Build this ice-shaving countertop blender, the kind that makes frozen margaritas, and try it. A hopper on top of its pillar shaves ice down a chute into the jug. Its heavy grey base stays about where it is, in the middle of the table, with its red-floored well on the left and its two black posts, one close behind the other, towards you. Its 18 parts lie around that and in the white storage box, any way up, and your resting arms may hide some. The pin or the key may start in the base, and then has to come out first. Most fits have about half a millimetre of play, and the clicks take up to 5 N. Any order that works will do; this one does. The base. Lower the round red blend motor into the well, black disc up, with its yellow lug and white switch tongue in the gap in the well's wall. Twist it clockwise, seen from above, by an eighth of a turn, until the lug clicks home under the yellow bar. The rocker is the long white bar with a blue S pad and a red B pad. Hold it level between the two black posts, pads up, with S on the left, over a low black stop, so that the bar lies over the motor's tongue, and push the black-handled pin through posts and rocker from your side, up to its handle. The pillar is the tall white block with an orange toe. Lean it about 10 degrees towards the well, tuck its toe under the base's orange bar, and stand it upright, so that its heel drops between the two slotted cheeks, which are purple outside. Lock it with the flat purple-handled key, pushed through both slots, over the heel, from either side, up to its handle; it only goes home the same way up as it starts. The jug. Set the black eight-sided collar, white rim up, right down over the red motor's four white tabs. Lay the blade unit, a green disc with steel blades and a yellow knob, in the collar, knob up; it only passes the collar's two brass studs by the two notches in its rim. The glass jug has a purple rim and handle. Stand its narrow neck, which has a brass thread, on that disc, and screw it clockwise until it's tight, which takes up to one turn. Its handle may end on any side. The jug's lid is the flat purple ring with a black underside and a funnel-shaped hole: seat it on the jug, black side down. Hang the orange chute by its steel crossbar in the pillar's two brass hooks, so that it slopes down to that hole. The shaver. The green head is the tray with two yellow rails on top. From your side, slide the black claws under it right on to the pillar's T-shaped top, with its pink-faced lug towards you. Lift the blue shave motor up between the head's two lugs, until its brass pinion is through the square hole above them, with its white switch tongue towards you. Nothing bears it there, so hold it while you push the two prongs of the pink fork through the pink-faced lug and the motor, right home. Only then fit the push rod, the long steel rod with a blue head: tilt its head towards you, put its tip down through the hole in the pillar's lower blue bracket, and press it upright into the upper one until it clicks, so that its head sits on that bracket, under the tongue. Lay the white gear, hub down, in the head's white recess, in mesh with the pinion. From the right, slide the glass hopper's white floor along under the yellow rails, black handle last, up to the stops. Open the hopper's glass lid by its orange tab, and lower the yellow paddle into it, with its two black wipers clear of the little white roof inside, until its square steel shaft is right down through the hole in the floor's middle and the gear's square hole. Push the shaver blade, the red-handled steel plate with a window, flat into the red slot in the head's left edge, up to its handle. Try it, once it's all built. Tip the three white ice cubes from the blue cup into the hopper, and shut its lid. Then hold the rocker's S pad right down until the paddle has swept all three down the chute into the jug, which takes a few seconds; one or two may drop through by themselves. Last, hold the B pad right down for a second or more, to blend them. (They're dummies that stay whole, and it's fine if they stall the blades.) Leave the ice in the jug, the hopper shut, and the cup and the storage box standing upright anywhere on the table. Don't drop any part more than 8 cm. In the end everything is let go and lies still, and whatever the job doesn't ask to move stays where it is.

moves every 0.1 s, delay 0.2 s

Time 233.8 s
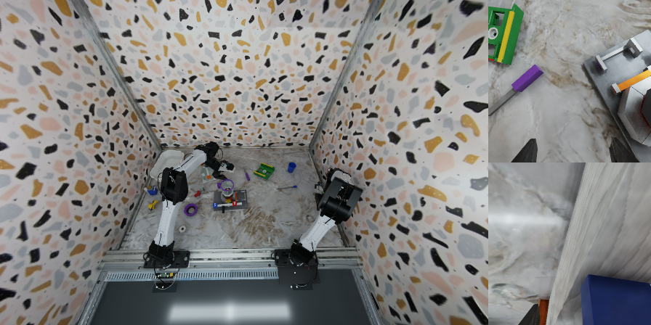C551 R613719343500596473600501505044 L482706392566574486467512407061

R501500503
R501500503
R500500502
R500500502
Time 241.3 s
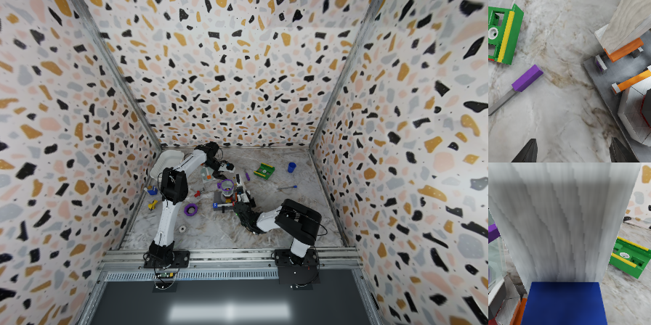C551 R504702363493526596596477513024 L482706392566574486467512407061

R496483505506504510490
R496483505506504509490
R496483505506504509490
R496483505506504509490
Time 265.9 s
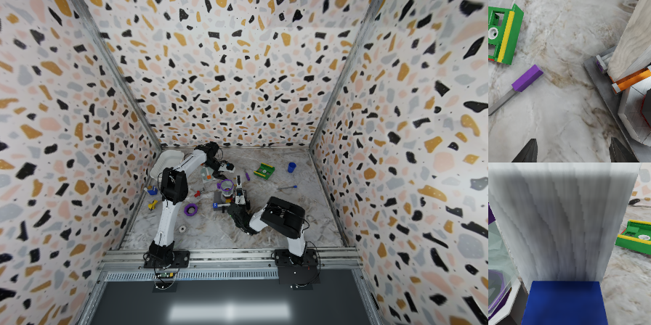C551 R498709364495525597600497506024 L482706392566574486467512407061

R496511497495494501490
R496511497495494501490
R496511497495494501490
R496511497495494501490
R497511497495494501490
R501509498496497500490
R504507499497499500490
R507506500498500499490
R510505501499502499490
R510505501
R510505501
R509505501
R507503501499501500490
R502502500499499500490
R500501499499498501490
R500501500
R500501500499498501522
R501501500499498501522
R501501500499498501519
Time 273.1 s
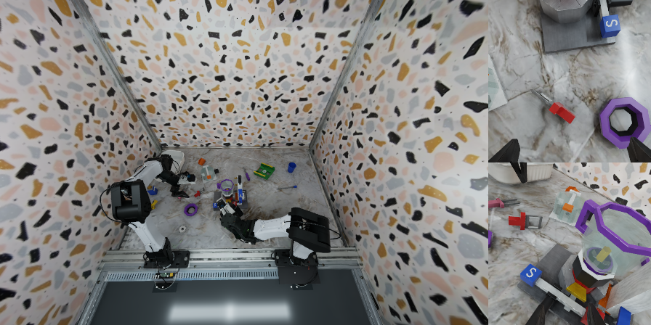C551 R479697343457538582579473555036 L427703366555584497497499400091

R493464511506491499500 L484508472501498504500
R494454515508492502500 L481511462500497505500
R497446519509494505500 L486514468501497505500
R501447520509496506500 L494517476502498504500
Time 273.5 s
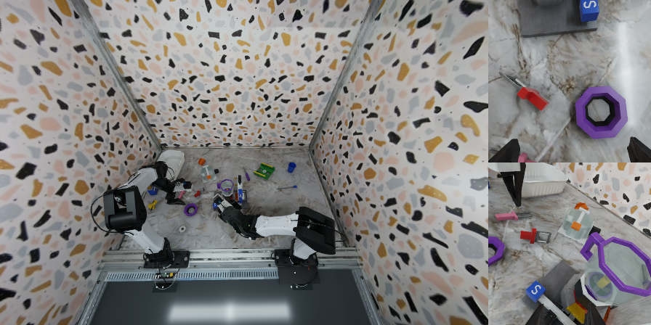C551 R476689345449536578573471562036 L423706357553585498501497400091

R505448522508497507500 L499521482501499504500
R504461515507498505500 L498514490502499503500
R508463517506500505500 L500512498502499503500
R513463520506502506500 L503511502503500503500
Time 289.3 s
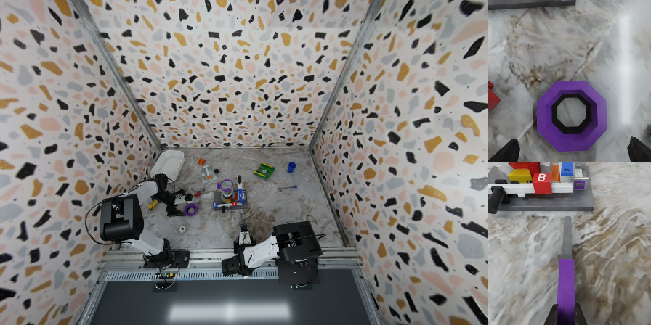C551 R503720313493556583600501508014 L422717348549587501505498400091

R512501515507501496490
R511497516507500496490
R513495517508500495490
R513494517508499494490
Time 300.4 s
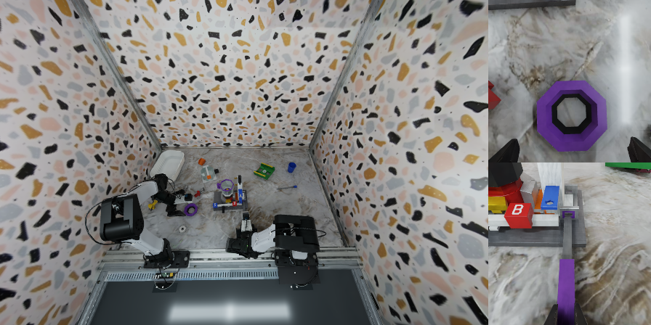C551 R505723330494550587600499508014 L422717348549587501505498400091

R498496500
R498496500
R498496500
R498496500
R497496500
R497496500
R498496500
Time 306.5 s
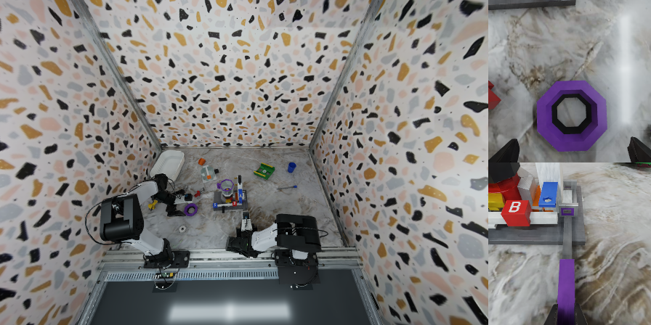C551 R505722330494552585600499507014 L422717348549587501505498400091

hold
hold
R501498501503500499490
R502498500504500500490
R502499500503500499490
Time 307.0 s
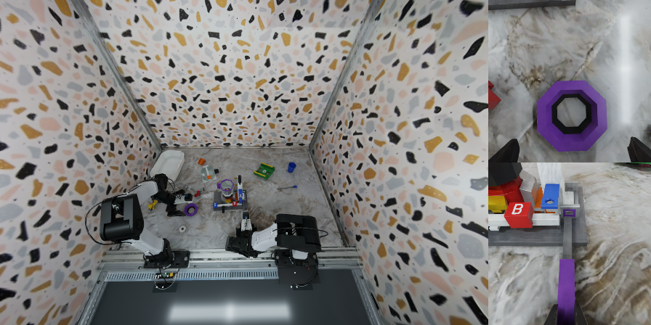C551 R505722330494551586600500507014 L422717348549587501505498400091

R502500500
R503501500
R503502500
R503502500
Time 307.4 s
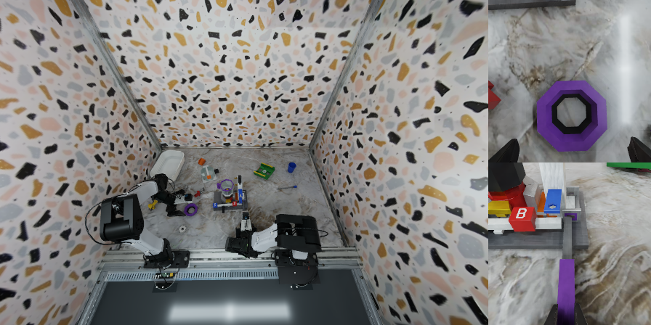C551 R504721330493550587600501507014 L422717348549587501505498400091

R503502500
R503502500
R503502500
R503502500
R502501500
R502501500
R503502500
R502502500
R502502500
R503501500
R502501500
R502501500
R502501500
R502501500
R502501500
R502501499
R502501499
R502501499
R502501500
R502501500
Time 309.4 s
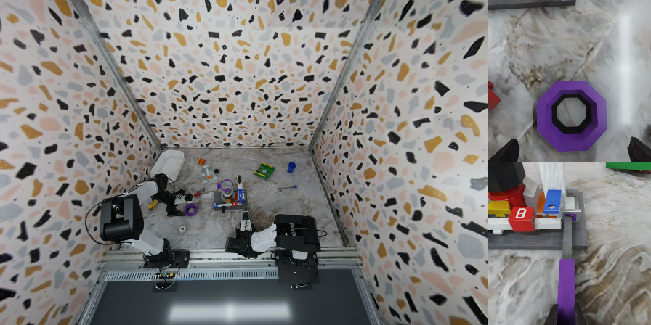C551 R505721330494549587600500507014 L422717348549587501505498400092

R503502500
R502503500
R502503500
R502503500
R502502500
R502501500
R502501500
R503501500
R502501500
R502501500
R502501500
R502501500
R502501500
R502501500
R502501500
R502501500
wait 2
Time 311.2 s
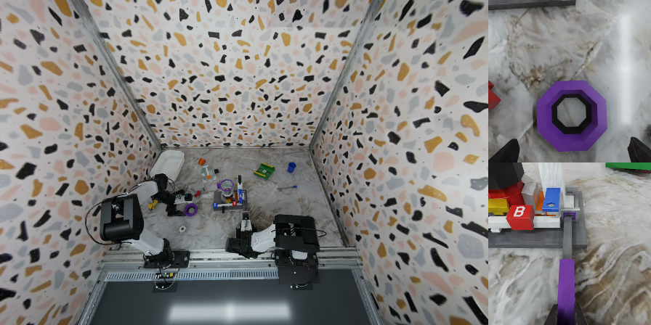C551 R505722330494549587600499507014 L422717348549587501505498400092

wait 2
R500500503
R500500506
R500500506
R499500507
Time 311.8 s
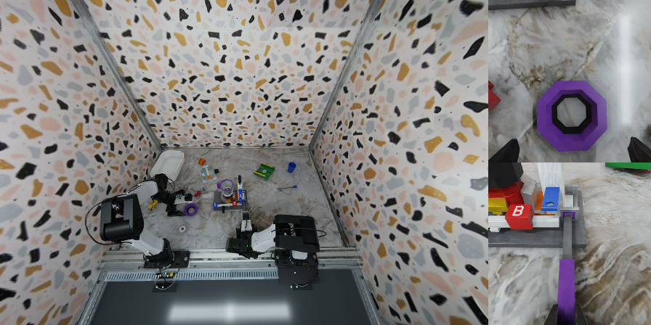C551 R505722330494549587600499508014 L422717348549587501505498400092

R498500508
R498500506
R498500507
R498500508
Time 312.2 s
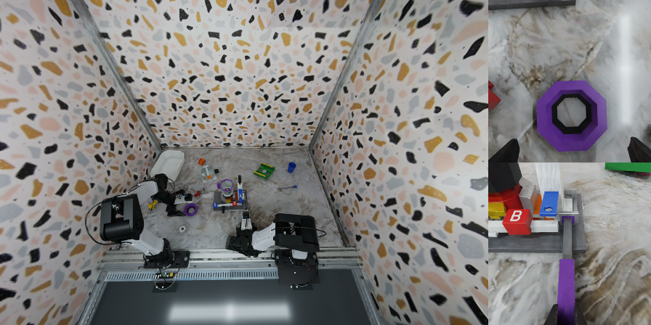C551 R505722332494548587600499507014 L422717348549587501505498400092

R498500510
R498500510
R498501507
R498501507
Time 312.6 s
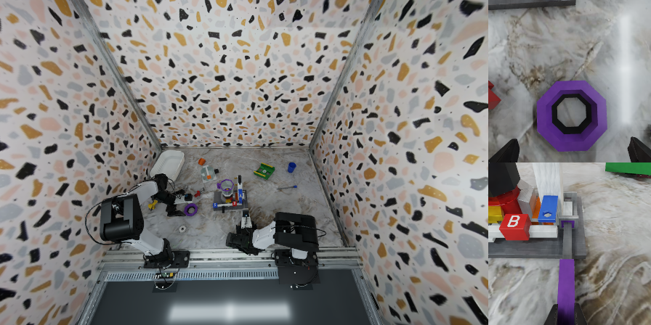C551 R505722334494548587600499507014 L422717348549587501505498400092

R498501507
R498501509
R498501510
R497501511
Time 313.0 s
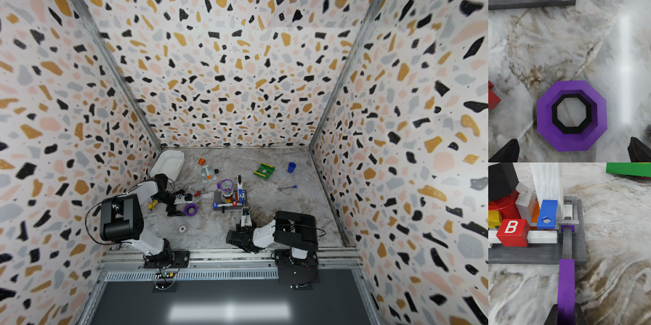C551 R505722336494548587600499508014 L422717348549587501505498400092

R498501511
R498501508
R498501508
R498501508
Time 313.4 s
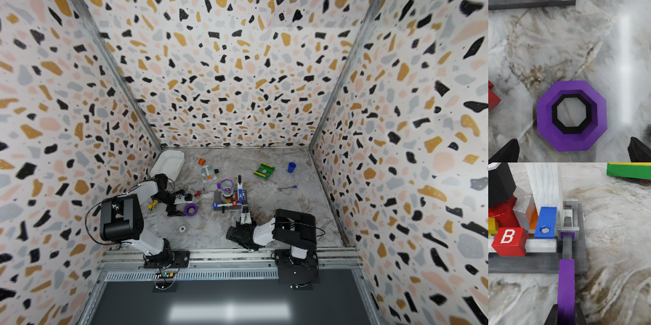C551 R505722339494548587600499507014 L422717348549587501505498400092

R498501507
R498501508
R498501509
R498501510
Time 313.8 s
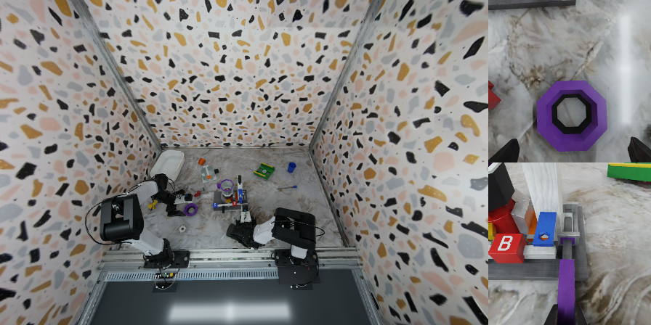C551 R505722341494548587600498507014 L422717348549587501505498400092

R498501510
R498501510
R498502510
R498502508
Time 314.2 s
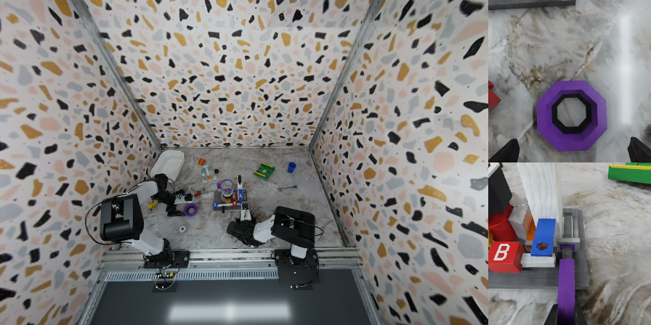C551 R504722343494548587600499507014 L422717348549587501505498400092

R498502508
R498501508
R498501508
R500500500500500500490
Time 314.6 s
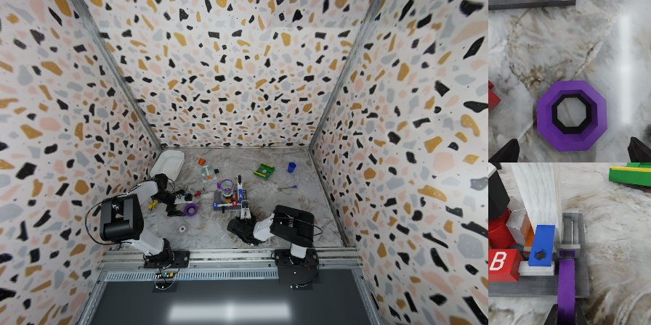C551 R504722345494548588600499508014 L422717348549587501505498400092

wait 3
R501498503500502501490
R501497505500502503490
R500496505500502503490
R500494506500503503490
R500495507501503503490
R500495507502503503490
R500494508502503503490
R500494509501503503490
R500494510501503503490
R500495510502503503490
R500494512502503503490
R500494513502503503490
R499494514502503503490
R499494514502503503490
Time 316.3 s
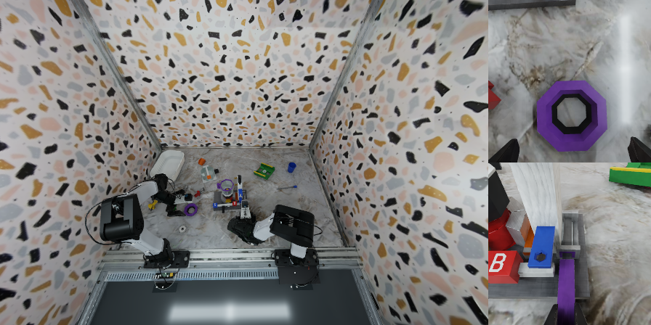C551 R504722345494548587600499508014 L422717348548587501505498400092

R499494513502503503490
R499494512502503503490
R500500500500500500490
hold
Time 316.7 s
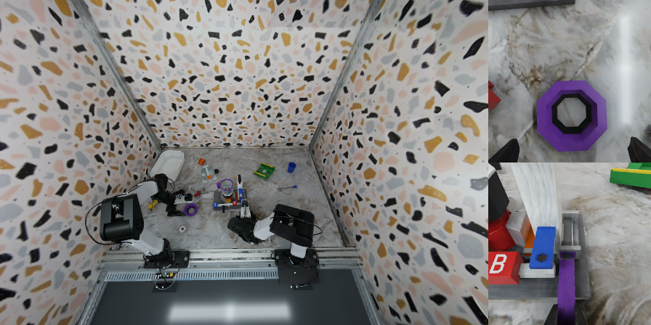C551 R504722346494548587600498508014 L422717348548587501505498400092

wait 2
L500490500
L500480500
L510467509501503503485
L519458517503505505485
L532454520504506508476
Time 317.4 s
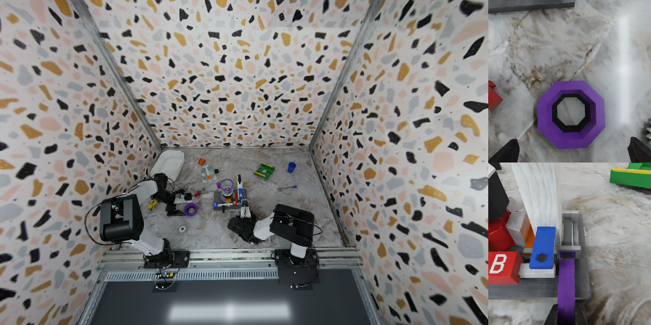C551 R504722346494548587600498508014 L423714348548588501504498400089

L536455517503504509483
L539457513503502509475
L539457511504500509483
L539458510505499508476
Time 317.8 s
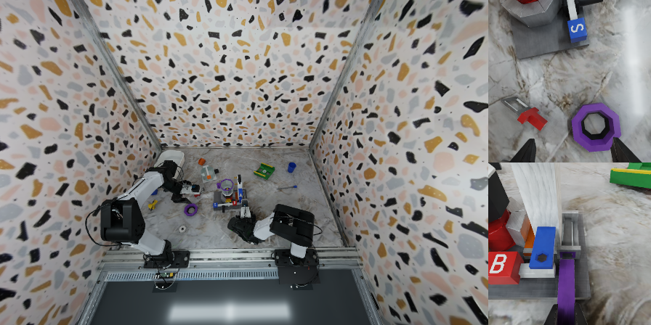C551 R504722346494548587600498508014 L435699356543590503493507400059

L540459510505499507483
L542462513506498505475
L543468516505498504483
L540478517504497504476
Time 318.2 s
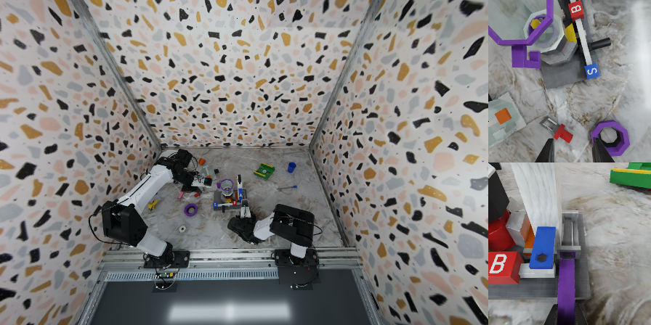C551 R504722346494548587600498508014 L450684359539592509487515402029

L536484518504497503483
L532486518504497502500
L533487517504497501500
L536486517505498501500
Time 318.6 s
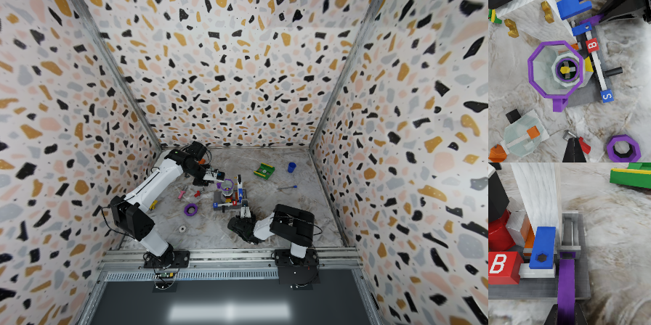C551 R504722346494548587600498508014 L465674363538592513484520403000

L537488515505498500500
L538488513505498500500
L539489512506498499500
L539490511506498499500
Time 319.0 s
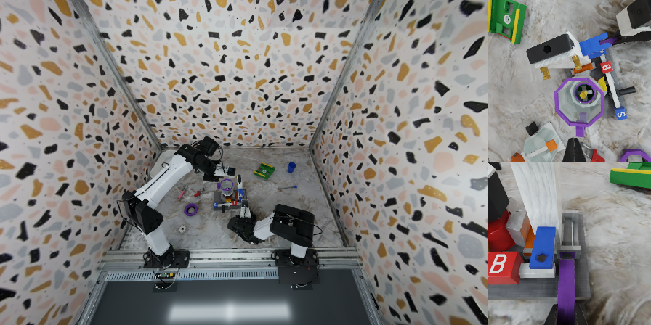C551 R504722346494548587600498508014 L477669366539591517482525405000

L526495510504498500500
L523496509504497500500
L521498508503497499500
L523497507504498499500
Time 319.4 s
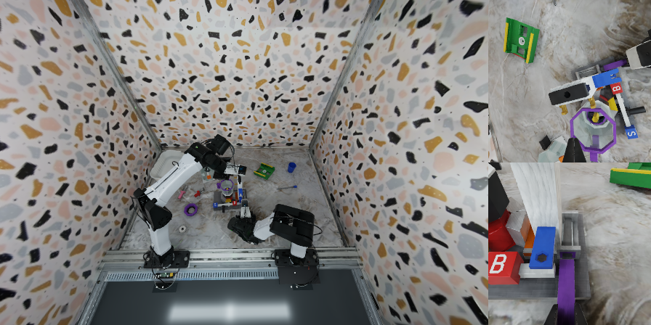C551 R504722346494548587600498508014 L489665366541589520481530406000

L523498506504498499500
L519499508503498499500
L512504509503497499500
L507508510502497500500
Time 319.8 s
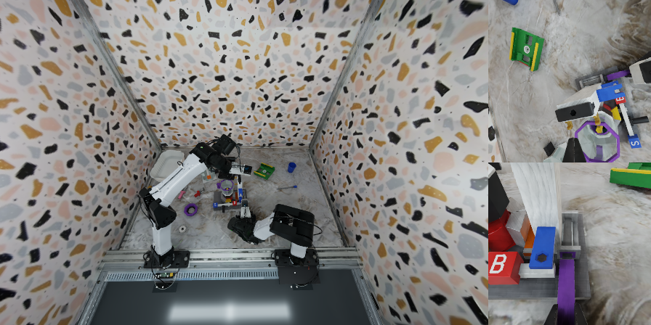C551 R504722346494548587600498508014 L495663366542588522481532407000

L505511509502497500500
L505511509503498499500
L506511509503498499500
L506505509504498498500
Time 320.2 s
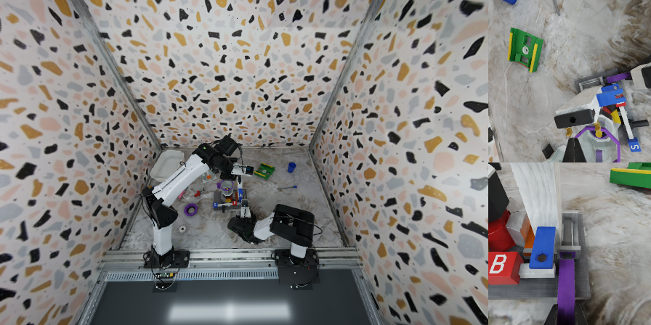C551 R504722346494548587600498508014 L496666366541589521482531407000

L506497509506498497500
L505495508506498497500
L504493507505499497500
L504489507506499497500
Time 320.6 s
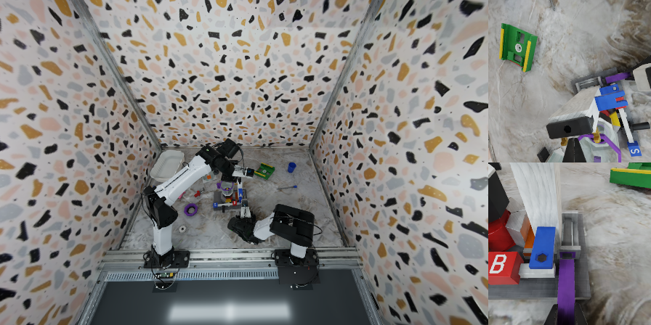C551 R504722346494548587600498508014 L496671366539590520481529406000

L504489507506499497500
L504489507506499497500
L504489507506499496500
L504489507505499497500
L503489506505499497500
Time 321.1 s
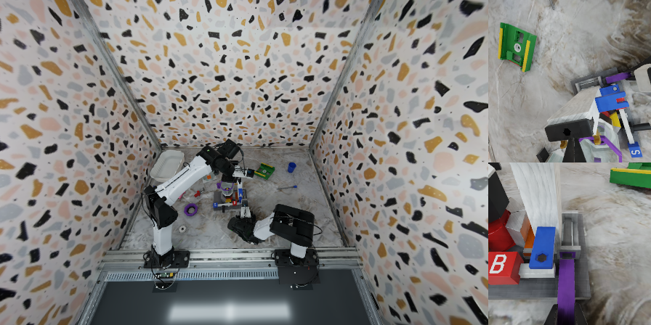C551 R504722346494548587600498508014 L496671366539590520481529406000

L503489506505499497500
L503489506505499497500
L503489506505499497500
L503489506505499497500
L503489506505499497500
L503489506505499497500
L502490504504499497500
L502493503503499498500
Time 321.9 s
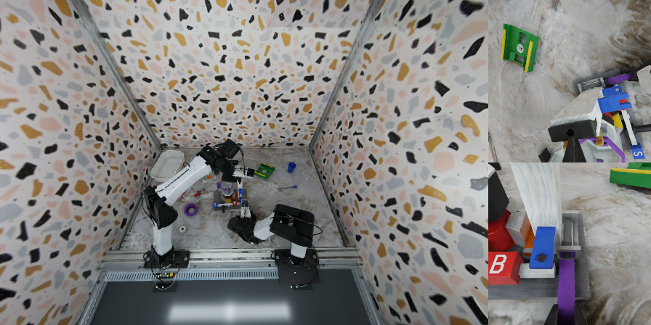C551 R504722346494548587600498508014 L497670367540589521482531407000

L501496502
L501499501
hold
hold
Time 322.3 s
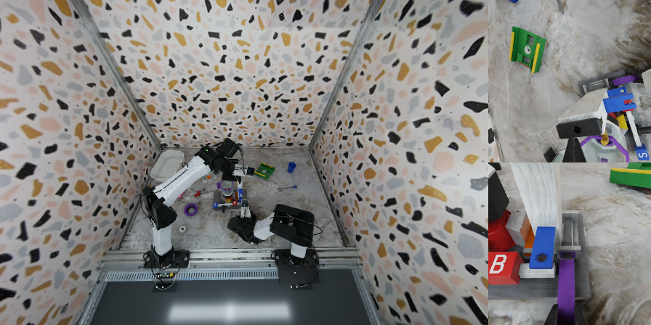C551 R504722346494548587600498508014 L497669368542588524483533407000

hold
hold
hold
hold
L500506502500499499500
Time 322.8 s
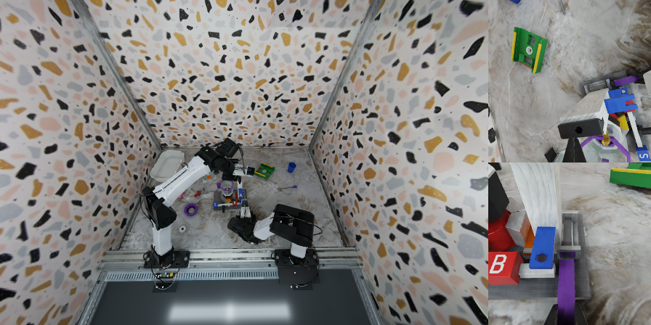C551 R504722346494548587600498508014 L497668368542587525483534408000

L499510503500498498500
L500513504501498498500
L501511506502498497500
L502507507502498497500
